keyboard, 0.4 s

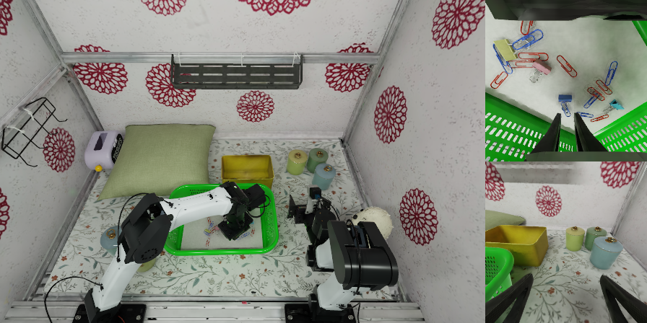R 221 745 495, -8 17 98, 100 0 8, 93. L -17 827 394, 2 100 2, 76 -2 65, 22. Camera 861, 0 75 67, 100 -1 0

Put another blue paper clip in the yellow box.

-
